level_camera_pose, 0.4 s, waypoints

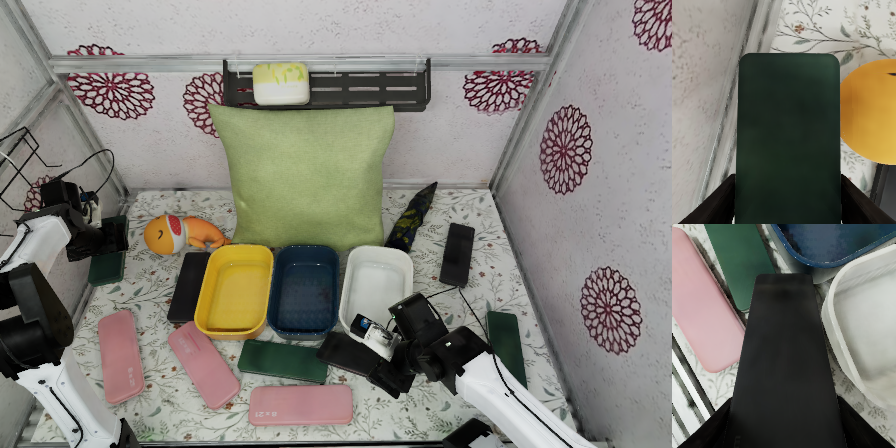R 88 771 281, -40 89 23, 50 0 87, 70. L -552 762 560, -12 89 43, 97 0 26, 70. Camera 878, 0 77 64, 100 0 0
R522693320460589523550500587070 L362690390488589543597500526070

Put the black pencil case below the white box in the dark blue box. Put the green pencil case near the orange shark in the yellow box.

R523687319460589522549501587029 L363687389489589544597500525028
